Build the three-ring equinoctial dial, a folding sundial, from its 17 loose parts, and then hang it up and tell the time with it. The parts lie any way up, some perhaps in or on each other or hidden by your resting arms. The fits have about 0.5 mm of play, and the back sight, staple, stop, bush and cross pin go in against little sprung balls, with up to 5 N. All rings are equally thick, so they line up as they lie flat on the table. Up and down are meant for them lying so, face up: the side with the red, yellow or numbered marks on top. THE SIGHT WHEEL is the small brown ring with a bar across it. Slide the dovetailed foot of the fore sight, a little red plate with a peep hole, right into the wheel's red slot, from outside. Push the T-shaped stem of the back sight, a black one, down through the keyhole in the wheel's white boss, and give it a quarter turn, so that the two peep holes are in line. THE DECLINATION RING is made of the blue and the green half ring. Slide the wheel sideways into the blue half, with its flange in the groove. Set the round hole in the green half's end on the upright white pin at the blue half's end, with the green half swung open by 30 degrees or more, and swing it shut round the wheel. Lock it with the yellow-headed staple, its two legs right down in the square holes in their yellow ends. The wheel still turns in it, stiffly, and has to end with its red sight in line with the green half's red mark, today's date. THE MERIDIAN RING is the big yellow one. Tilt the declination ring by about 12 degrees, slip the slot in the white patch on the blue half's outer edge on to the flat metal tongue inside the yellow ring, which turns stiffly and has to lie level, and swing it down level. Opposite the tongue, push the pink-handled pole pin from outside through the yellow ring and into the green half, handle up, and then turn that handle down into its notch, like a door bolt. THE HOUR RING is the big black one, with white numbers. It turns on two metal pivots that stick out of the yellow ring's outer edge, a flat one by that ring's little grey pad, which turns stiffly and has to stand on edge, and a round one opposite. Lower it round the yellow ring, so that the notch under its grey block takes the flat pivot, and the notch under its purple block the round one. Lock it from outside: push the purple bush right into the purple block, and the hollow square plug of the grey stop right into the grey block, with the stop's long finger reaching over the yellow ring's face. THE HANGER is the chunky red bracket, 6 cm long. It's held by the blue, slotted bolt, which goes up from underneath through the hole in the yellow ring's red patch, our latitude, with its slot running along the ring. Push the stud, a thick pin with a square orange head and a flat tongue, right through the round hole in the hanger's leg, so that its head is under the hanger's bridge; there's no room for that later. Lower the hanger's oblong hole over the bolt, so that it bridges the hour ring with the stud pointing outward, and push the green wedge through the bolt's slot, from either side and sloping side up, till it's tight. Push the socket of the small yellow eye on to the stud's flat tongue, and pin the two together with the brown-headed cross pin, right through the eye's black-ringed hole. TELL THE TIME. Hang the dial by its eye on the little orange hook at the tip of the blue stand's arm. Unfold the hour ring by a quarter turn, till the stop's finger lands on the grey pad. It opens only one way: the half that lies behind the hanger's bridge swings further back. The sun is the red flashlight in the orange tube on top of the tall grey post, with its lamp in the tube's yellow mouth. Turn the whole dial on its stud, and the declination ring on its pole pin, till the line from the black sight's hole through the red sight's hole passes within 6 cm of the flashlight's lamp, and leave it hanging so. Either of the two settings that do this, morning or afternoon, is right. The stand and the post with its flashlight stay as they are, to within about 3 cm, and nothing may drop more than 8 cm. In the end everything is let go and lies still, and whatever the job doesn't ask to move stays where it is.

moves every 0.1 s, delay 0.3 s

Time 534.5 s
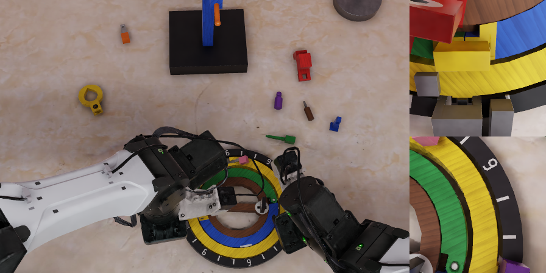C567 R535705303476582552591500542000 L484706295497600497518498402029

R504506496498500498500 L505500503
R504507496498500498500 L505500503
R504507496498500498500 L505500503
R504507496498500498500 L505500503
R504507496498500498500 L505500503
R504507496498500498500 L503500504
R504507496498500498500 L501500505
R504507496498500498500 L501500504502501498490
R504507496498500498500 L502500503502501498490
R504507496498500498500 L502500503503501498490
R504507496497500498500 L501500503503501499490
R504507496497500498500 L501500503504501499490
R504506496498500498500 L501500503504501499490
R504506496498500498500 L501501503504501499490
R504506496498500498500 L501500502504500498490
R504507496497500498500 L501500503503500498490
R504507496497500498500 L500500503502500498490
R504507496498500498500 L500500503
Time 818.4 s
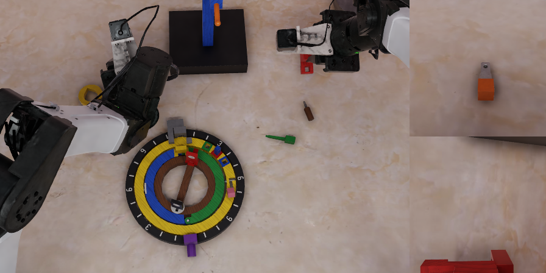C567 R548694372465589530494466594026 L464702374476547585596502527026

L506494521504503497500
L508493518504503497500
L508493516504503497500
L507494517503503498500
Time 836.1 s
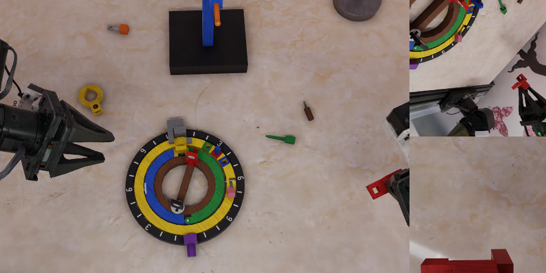C567 R570671302482591538590500544025 L468658310576564505549437560029

L506510502509506528500
L505508503511506528500
L505507504512506527500
L504507506514505526500
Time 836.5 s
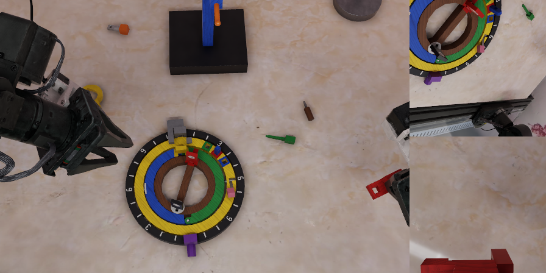C567 R570670302482591538590500544025 L473659309560580503569446548029

L504506507515505526500
L505505507517505525500
L505503509519505524500
L505502510521504522500
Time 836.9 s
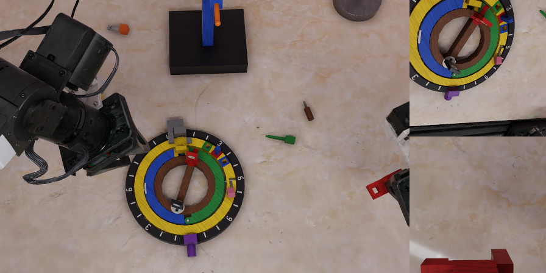C567 R570670302482591538590500544025 L478660308542591507585459534029

L506501511522504521500
L508499513524504519500
L509497515524504517500
L506495515521502513500
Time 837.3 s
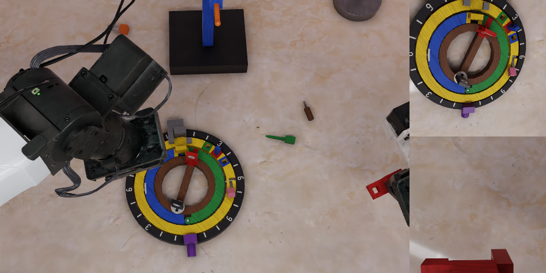C567 R570670302482591538590500544025 L483661307524595518594472519029

L505495515519501510500
L505495513517501509500
L506496511517502508500
L506497509515502508500
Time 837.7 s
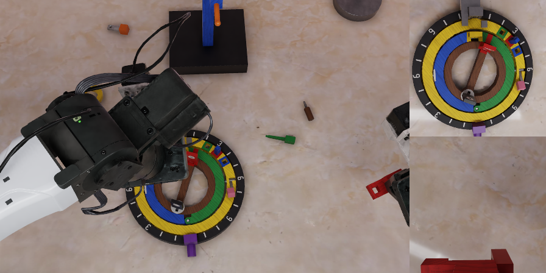C567 R570671302482591538590500544025 L486662308513594532598483507029

L506498508514502507500
L504500507513502508500
L502501507511501507500
L500502507509501506500
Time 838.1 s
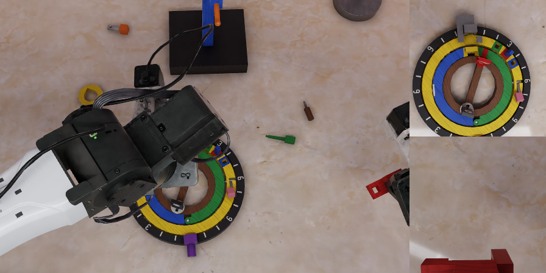C567 R570670302482591538590500544025 L489661308510590542599487503029

L498503507507500505500
L497503506506500505500
L497504505505500504500
L497504504505500504500
